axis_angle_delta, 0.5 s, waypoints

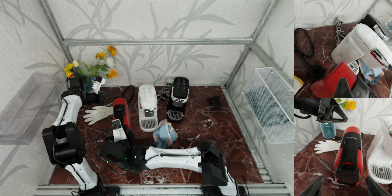R 235 203 215, 89 29 -35, 31 -95 -1, 69. L 435 268 234, 47 -75 -47, -58 -66 48, 0. Camera -108 63 861, 65 1 -76, 0 -100 -1

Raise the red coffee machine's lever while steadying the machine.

right position: 1.4 0.3 -0.9; rotation: -0.32 -0.92 0.21 1.4; gripper: 6.8
left position: -0.1 -2.1 -2.4; rotation: -0.73 0.68 0.12 0.6
